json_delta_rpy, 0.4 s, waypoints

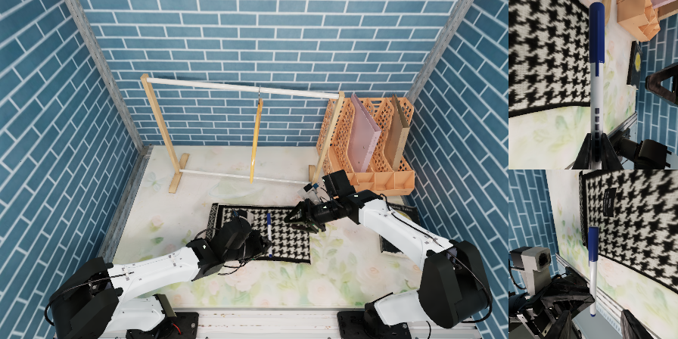R 252 -72 178, 3 80 -60, -2 -60 -80, 42. L 201 1 137, 38 -72 -58, 3 -62 79, 9. Camera -132 53 881, 65 -1 -76, 0 -100 1

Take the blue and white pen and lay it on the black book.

{"right": {"position": {"x": -3.1, "y": 5.1, "z": 6.9}, "rotation": {"roll": 1.4, "pitch": 0.7, "yaw": 1.1}, "grip": 0.45}, "left": {"position": {"x": 6.0, "y": -6.1, "z": 15.8}, "rotation": {"roll": -2.2, "pitch": -2.2, "yaw": 0.4}, "grip": 0.00}}
